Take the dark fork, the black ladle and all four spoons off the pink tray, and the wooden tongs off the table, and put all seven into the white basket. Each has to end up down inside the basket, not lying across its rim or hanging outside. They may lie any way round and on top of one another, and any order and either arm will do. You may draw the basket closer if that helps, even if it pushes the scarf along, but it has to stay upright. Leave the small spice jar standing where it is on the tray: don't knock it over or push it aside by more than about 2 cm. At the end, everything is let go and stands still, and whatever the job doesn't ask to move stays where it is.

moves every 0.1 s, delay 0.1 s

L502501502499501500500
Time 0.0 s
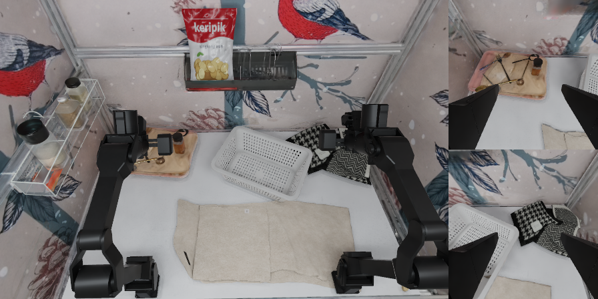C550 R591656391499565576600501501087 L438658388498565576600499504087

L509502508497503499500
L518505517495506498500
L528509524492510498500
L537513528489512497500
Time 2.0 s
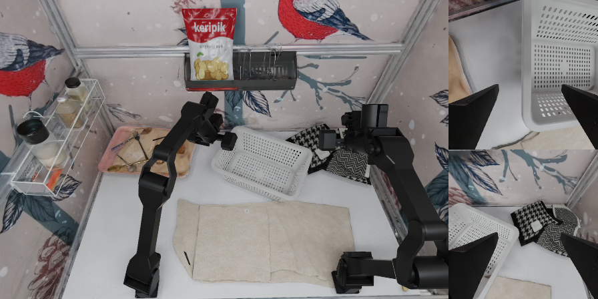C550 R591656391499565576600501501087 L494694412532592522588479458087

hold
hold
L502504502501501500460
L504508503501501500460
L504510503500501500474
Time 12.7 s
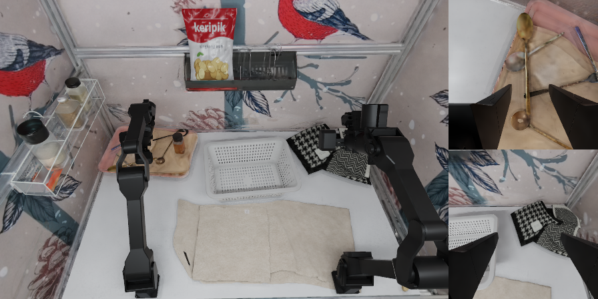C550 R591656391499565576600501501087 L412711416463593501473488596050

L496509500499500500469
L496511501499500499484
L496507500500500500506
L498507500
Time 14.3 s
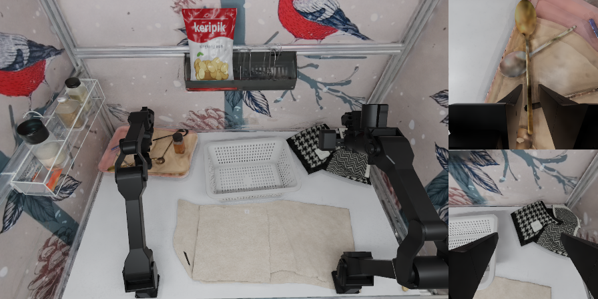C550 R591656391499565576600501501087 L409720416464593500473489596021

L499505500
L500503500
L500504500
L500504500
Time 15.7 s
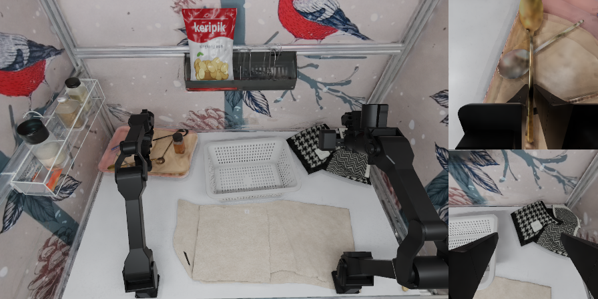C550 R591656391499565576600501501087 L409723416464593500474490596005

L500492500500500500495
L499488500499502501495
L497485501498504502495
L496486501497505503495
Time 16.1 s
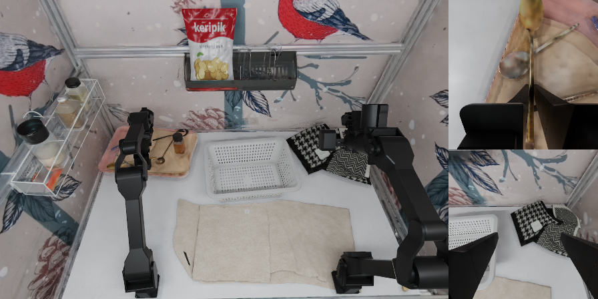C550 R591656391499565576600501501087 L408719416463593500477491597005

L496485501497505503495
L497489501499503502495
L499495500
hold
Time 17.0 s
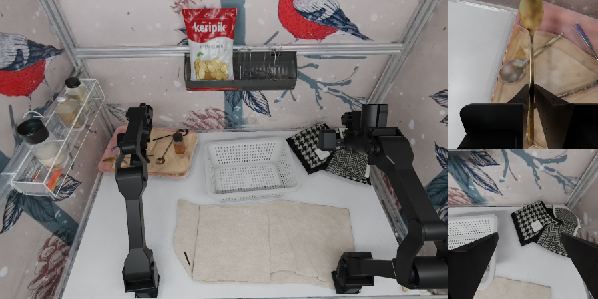C550 R591656391499565576600501501087 L409715417461592500484493598005

L546482508501522497495
L559477507501529496495
L571473505501534496495
L579469500502539497495
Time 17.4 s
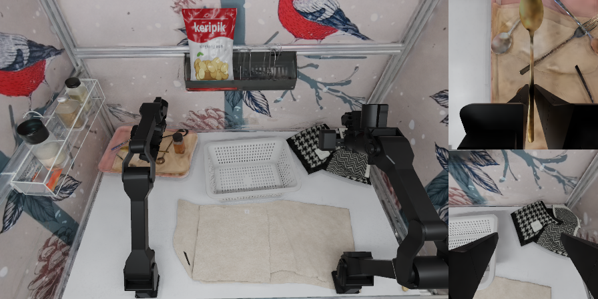C550 R591656391499565576600501501087 L431706420470594515521492597005

L586467493502542497495
L590465485503545497495
L590463476504546498495
L587463468506547499495
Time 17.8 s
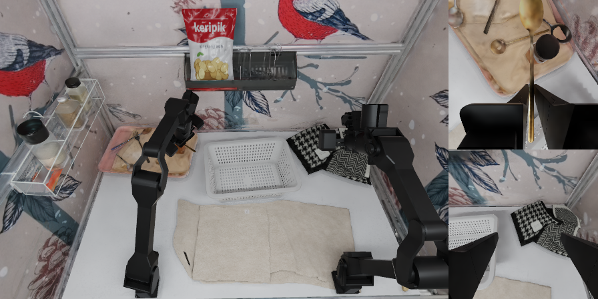C550 R591656391499565576600501501087 L467692415489594531572486567005

L582464461507546499495
L575466457507544499495
L567469454507541499495
L557472454508537499495
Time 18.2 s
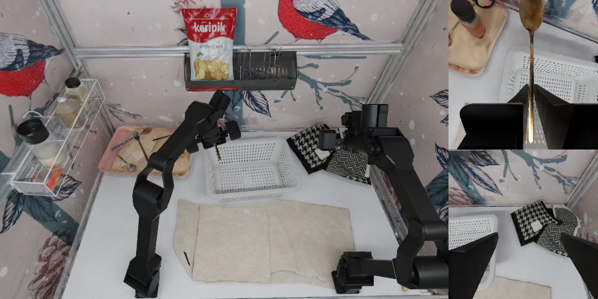C550 R591656391499565576600501501087 L498678399514591539597480511005

L546476457508533499495
L535481463507527500495
L524486472504519500495
L515491482503512499495
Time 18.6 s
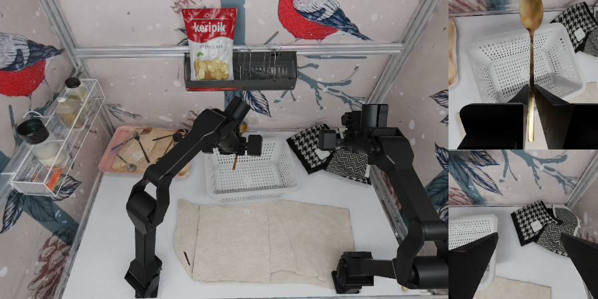C550 R591656391499565576600501501087 L513669384532587537593479470005

L506497493501505499495
hold
hold
hold
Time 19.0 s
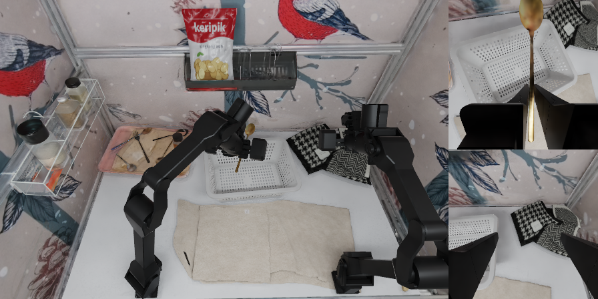C550 R591656391499565576600501501087 L514668383533587537592479468005

hold
L505512504498502501495
L517541514494508501495
L527577523489515500495
L528604525485519497495
L522610518485519495495
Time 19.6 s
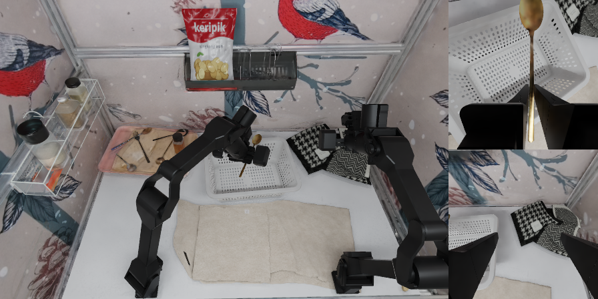C550 R591656391499565576600501501087 L522695390539590519586472456005

L513596509487516494495
L505563503492510495495
L501526500497504498495
L501504500
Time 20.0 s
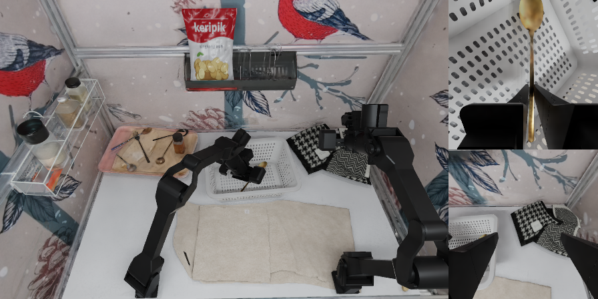C550 R591656391499565576600501501087 L525723391546589500576461449005

L501498500
hold
hold
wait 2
L501499500500500500533
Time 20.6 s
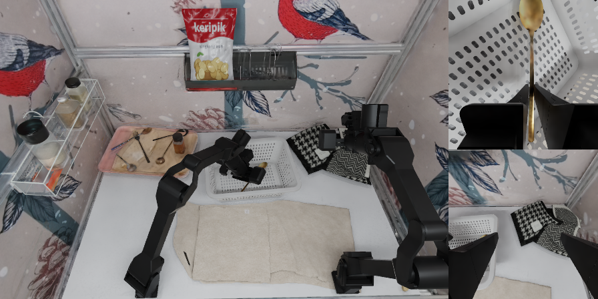C550 R591656391499565576600501501087 L525723391546589501576460449005

L500499500500501501533
L504494498500502502527
L507490497500502504505
L509489496500502505500
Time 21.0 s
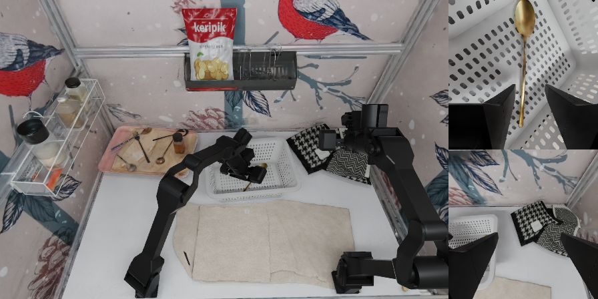C550 R591656391499565576600501501087 L527720391543590500577463447039

L507492497500502504500
L503497499
hold
hold
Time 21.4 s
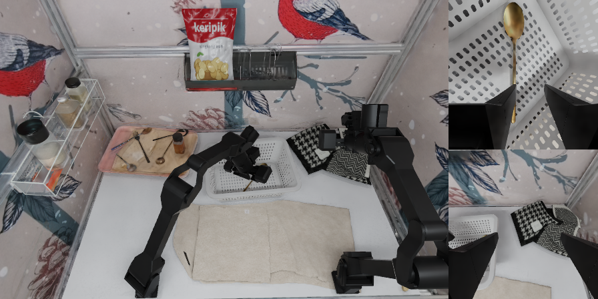C550 R591656391499565576600501501087 L528718390541591499577465446038

hold
L491483513503496499500
L464440546512484495500
L427389573522472491500
L444418551517479493500
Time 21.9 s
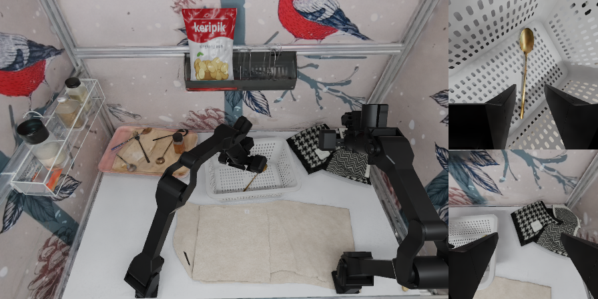C550 R591656391499565576600501501087 L515697406544587520584468456038

L431411538518478494500
L418401529519475494500
L421407521518477494500
L462455506509488497500
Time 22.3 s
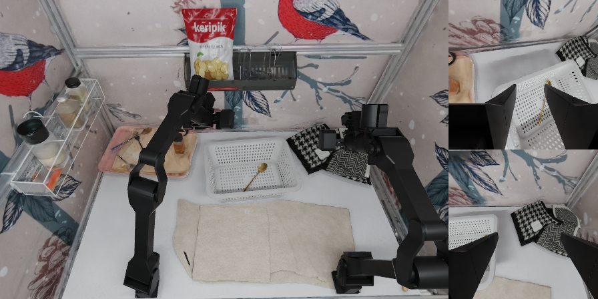C550 R591656391499565576600501501087 L484658420537573557593470478038

L497496499
L502504500
hold
hold
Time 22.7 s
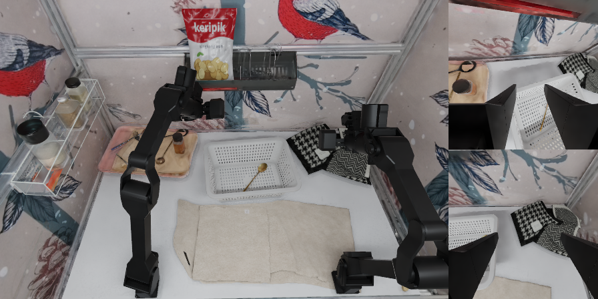C550 R591656391499565576600501501087 L485659420537574557593470478038

L486512512499496502500
L446542541496483507500
L393580566491469512500
L418560545493477509500
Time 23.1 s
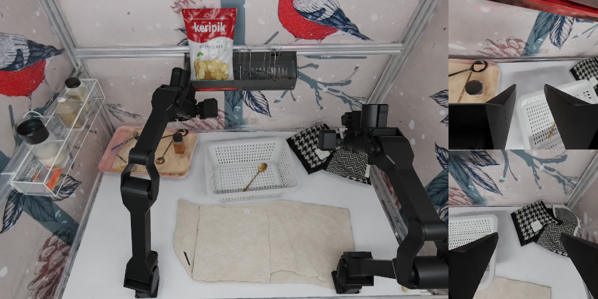C550 R591656391499565576600501501087 L458679436514581557598480505038

L399571535492474509500
L369590528490468512500
L399568517492476508500
L413561499491480507500
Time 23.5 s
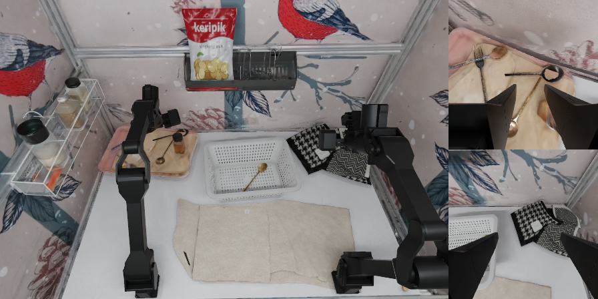C550 R591656391499565576600501501087 L417708442485587546592495540038

L441541497495486505500
L459527497497491503500
L486510497498497501500
L506497503
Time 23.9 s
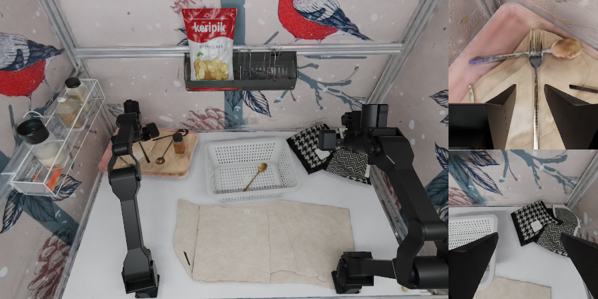C550 R591656391499565576600501501087 L405717441478588541588500548038

L500498501
L498500499
hold
hold
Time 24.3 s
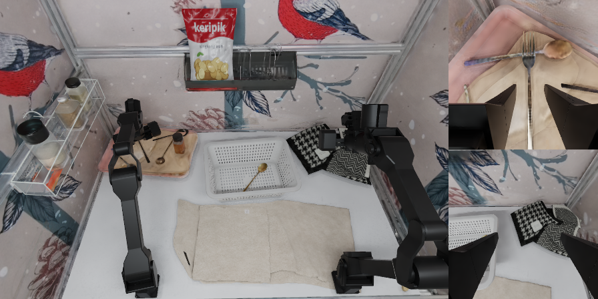C550 R591656391499565576600501501087 L405716441478588541587499549038

hold
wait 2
L500502502501500500482
L498505503501500500482
L498507503500500500494
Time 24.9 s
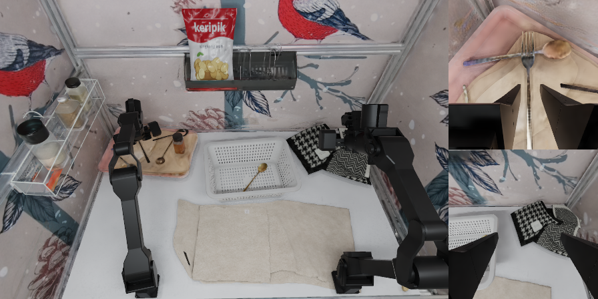C550 R591656391499565576600501501087 L405717442477588542587499549013

L498506503500500500506
L499506502
L500503501
L499503501
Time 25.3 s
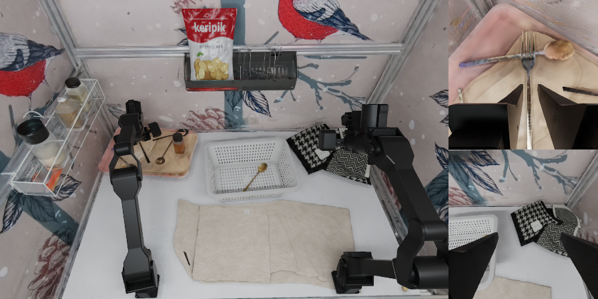C550 R591656391499565576600501501087 L404719442477588542587499549020

L500504501
L499506501
L499507501
L499506501
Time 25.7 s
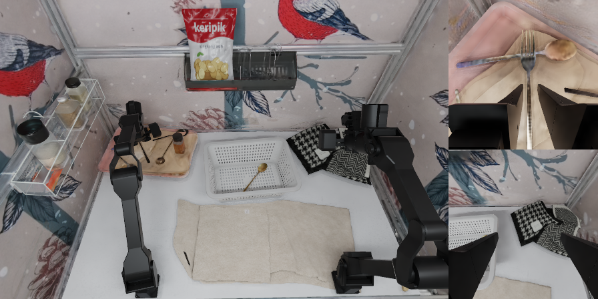C550 R591656391499565576600501501087 L404721443477588542587499549020

L500506501
L500505502
L500504500
L499503500
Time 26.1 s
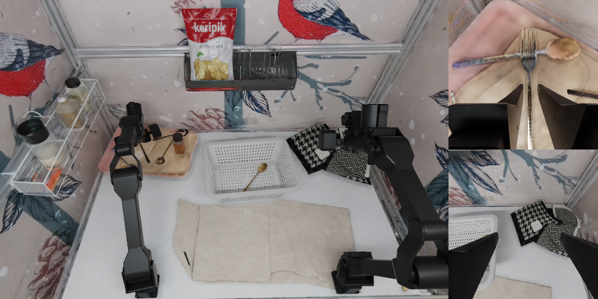C550 R591656391499565576600501501087 L404722443477588542587499549020

L500504500
L500504500
L500505499
L500503500
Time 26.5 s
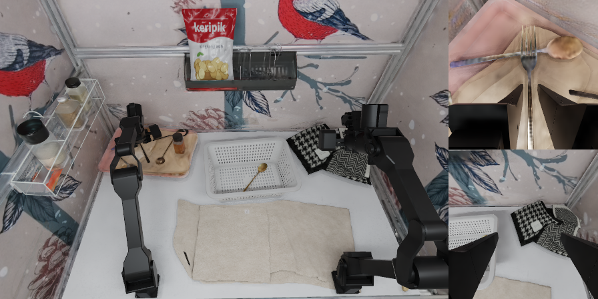C550 R591656391499565576600501501087 L404723443477588542587499549020

hold
hold
hold
hold
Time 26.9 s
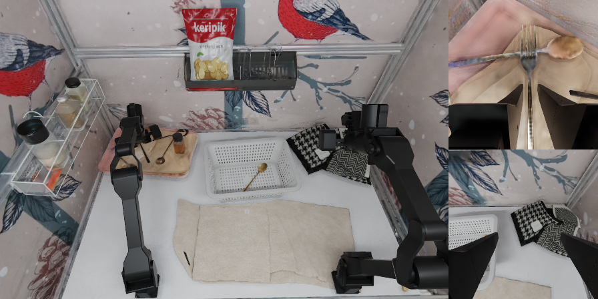C550 R591656391499565576600501501087 L404724443477588542587499549020

L500502499
hold
hold
hold
hold
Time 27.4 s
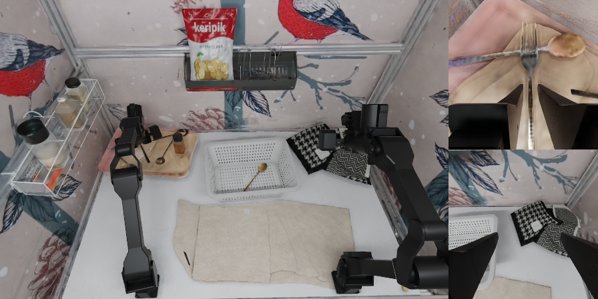C550 R591656391499565576600501501087 L404724443478588542587499549020

L499499500501500500480
L501500500500500500480
L500497500500500500494
L500493500500500500495
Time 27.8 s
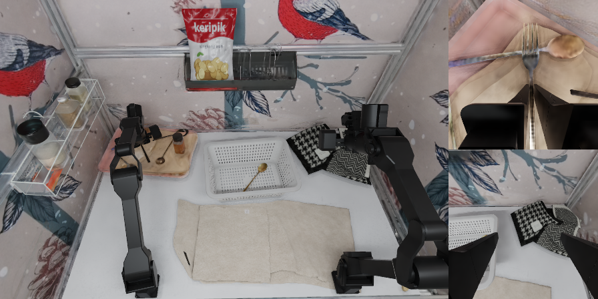C550 R591656391499565576600501501087 L404723443478588542587499549005

L501488499501500500495
L502486497502499499495
L503486497502499498495
L502486497502499498495
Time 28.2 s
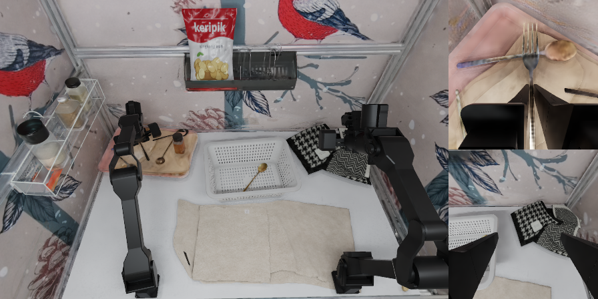C550 R591656391499565576600501501087 L404718443478587544587498549005

L502489498
L501496499
hold
hold
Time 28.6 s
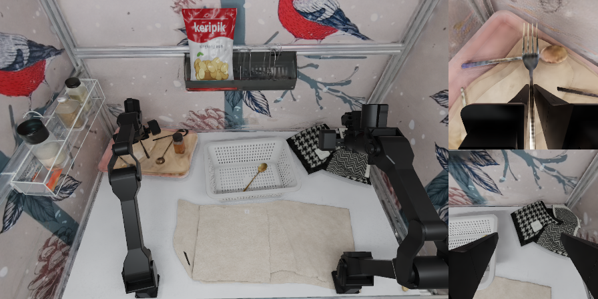C550 R591656391499565576600501501087 L405715442479587545587496549005

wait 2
L526484501501506497495
L582450498504518492495
L627423487506527488495
L587446488505519492495
L554468486502512495495
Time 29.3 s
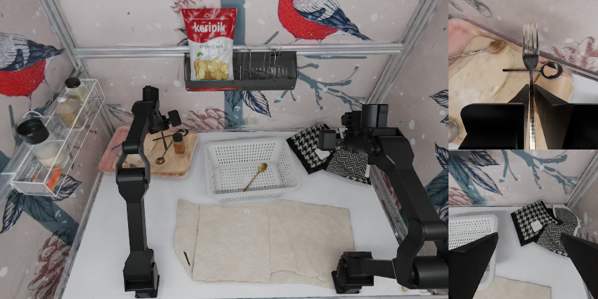C550 R591656391499565576600501501087 L442693440504585553596482523005

L518490492500504498495
L511495496
L503498500
L498501500
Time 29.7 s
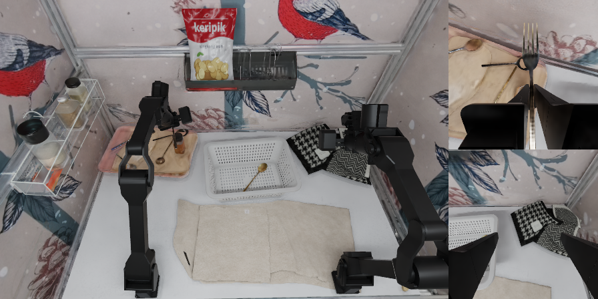C550 R591656391499565576600501501087 L445691439506585553596480521005

hold
hold
hold
hold
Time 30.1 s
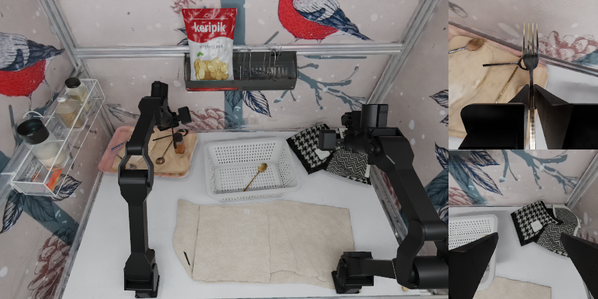C550 R591656391499565576600501501087 L446691439506585553596480521005

hold
L512500498500504500495
L544500492500513498495
L583501480500525496495
L614501464501536495495
L626501446502542494495
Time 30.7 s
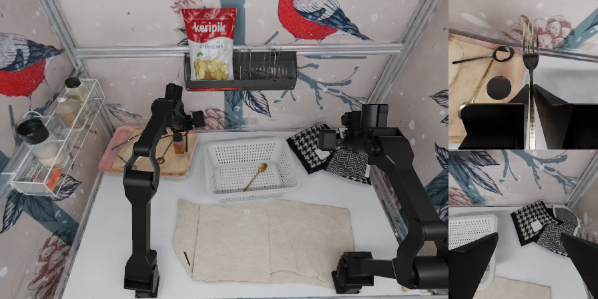C550 R591656391499565576600501501087 L474691431525584548597476492005

L621501432502542494495
L604500427501539494495
L578500434501531494495
L545500456501520496495
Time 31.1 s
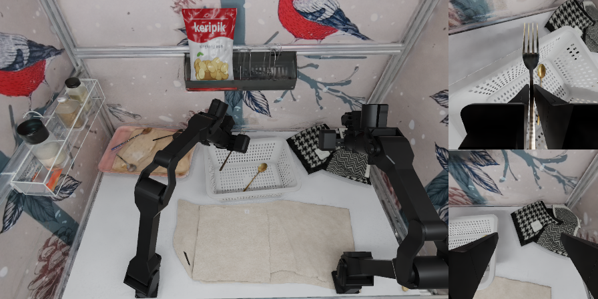C550 R591656391499565576600501501087 L516691404554580528576468444005

L518499482501508498495
L502499497
L499498500
hold
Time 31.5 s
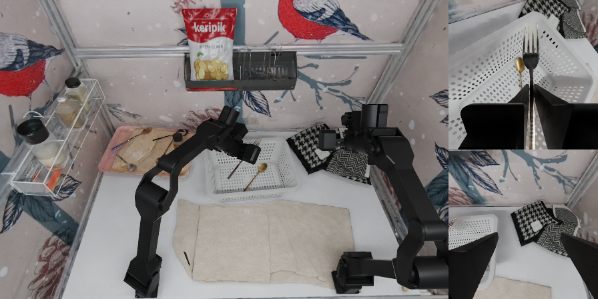C550 R591656391499565576600501501087 L521691400557578525572467439005

hold
hold
L505519503500501503495
L514564507501502510495
L518601505501503517495
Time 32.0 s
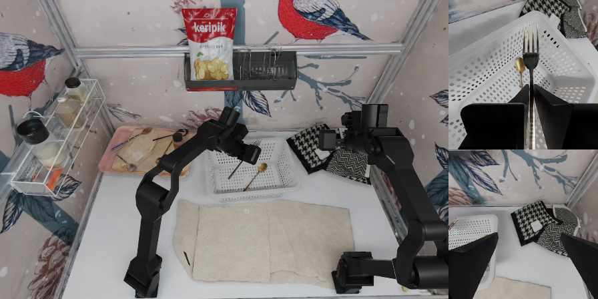C550 R591656391499565576600501501087 L524706401551583525573474437005

L514591499501503515495
L505544498500502507495
L500509500
L500498502
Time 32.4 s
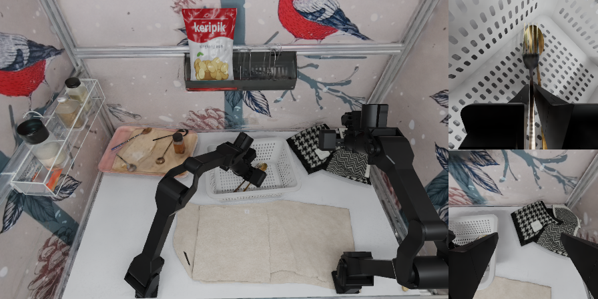C550 R591656391499565576600501501087 L525724400543587524574481436005

hold
hold
hold
hold
L500499500500500501533
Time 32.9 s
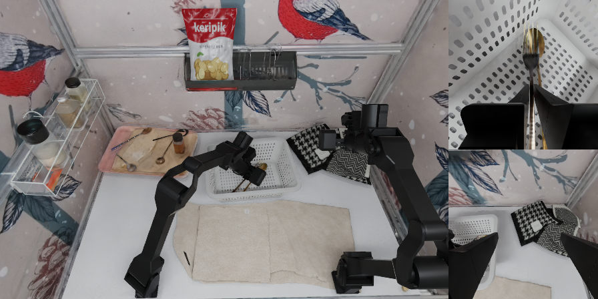C550 R591656391499565576600501501087 L525724400543587524574481435005

L499499500500499501533
L501493499500496502527
L503489499500494504506
L503488500500495504500
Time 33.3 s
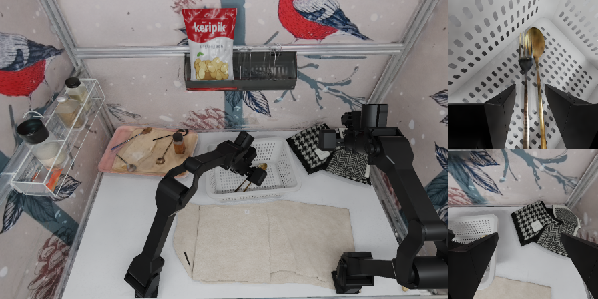C550 R591656391499565576600501501087 L526721400539589525577484438039

L502493500
hold
hold
hold
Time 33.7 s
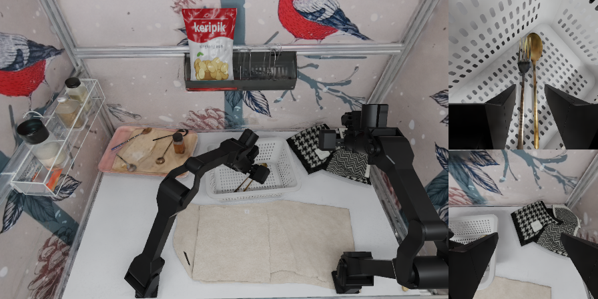C550 R591656391499565576600501501087 L527720400537589526578485440039

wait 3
L492485509503496499500
L466447532509486498500
L434402551517476496500
L410376551522469495500
L441422527514480497500
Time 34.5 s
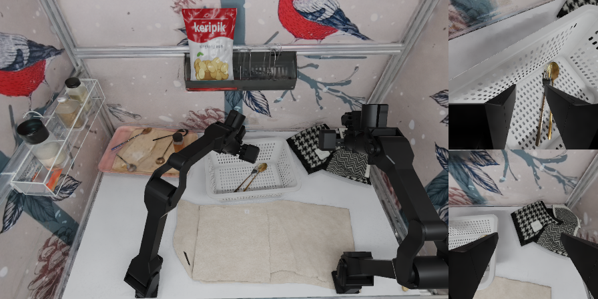C550 R591656391499565576600501501087 L501683419527578556593493465039

L447437513511483498500
L457451505508487499500
L470467504506492499500
L492489501502498499500
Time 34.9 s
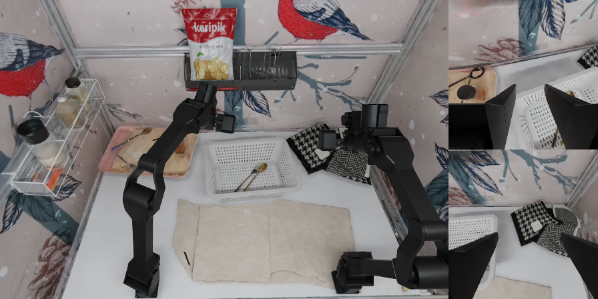C550 R591656391499565576600501501087 L487666422519571567598494479039

L502504499
L501502499
hold
hold
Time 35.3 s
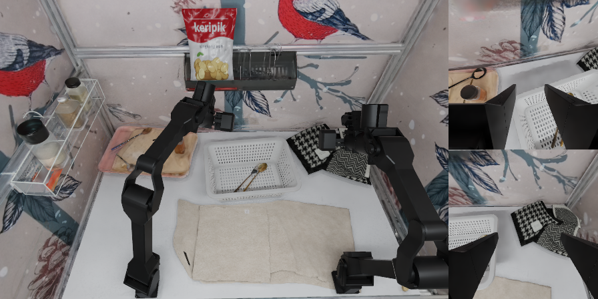C550 R591656391499565576600501501087 L489668421520573566597493477039

hold
L490505505499496500500
L463521516497487500500
L425540526493475500500
L391560528489465500500
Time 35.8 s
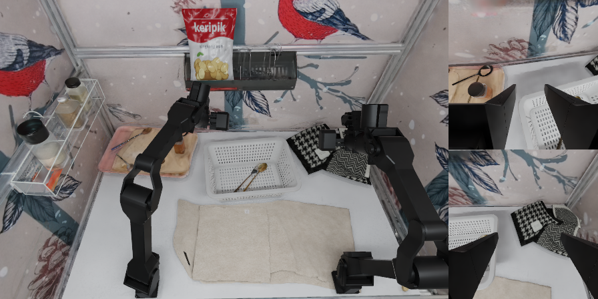C550 R591656391499565576600501501087 L468678427505576564600493501039

L368569518488459499500
L359571500488457499500
L363569481489457498500
L381561469490461498500
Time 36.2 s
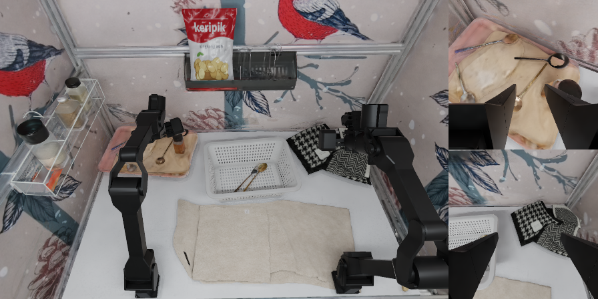C550 R591656391499565576600501501087 L414705424472585544582497557039

L409548466493470499500
L446529475496482500500
L480512489498493500500
L497502499
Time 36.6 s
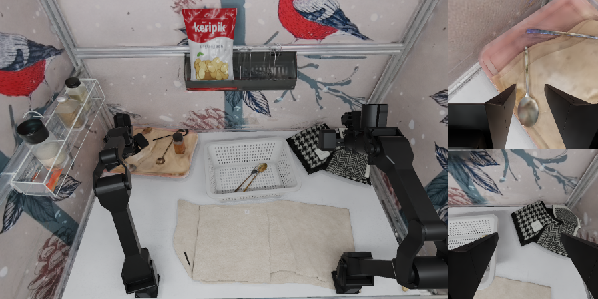C550 R591656391499565576600501501087 L394715415464587532567500574038

L501499502
hold
hold
hold
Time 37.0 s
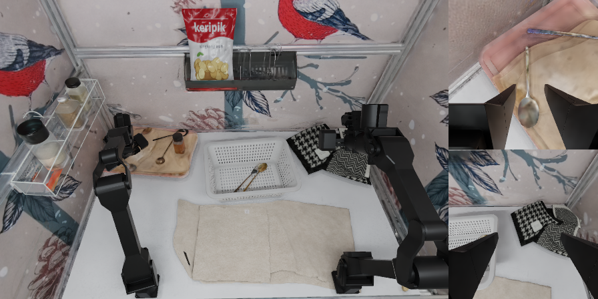C550 R591656391499565576600501501087 L395715416464588532567500574038

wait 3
L499503502500500500481
L497507502500499500481
L497507503500499500494
L497506503501500500507
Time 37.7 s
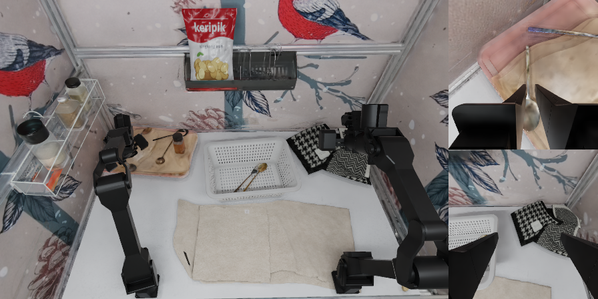C550 R591656391499565576600501501087 L394718416464588532566500575021

L497506503
L498504501
L499504501499499499500
L499504501
